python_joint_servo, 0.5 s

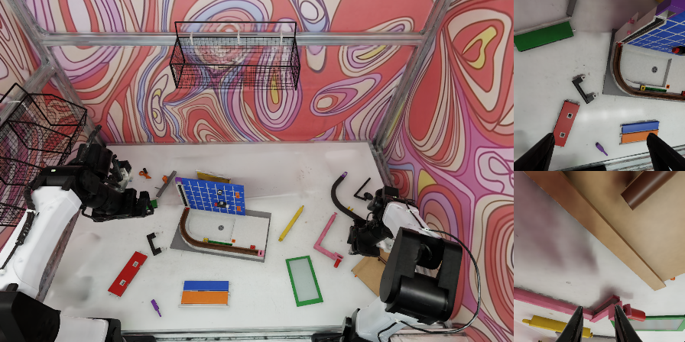R joints -18 92 54 -53 -14 76, 256 -349 48, 9 24 -97, -99 11 -6, 26. L joints -2 81 80 -73 10 -3, 288 262 210, 26 -19 -95, -1 -98 19, 86. Camera -120 -59 872, 64 -1 -77, -1 -100 0
right.servo_j([-0.322, 1.605, 0.948, -0.930, -0.243, 1.330])
right.gripper.move(0.026)
left.servo_j([-0.033, 1.412, 1.395, -1.280, 0.176, -0.060])
left.gripper.move(0.086)

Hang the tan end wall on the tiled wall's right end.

right.servo_j([-0.480, 1.553, 0.999, -1.033, -0.135, 1.584])
right.gripper.move(0.028)
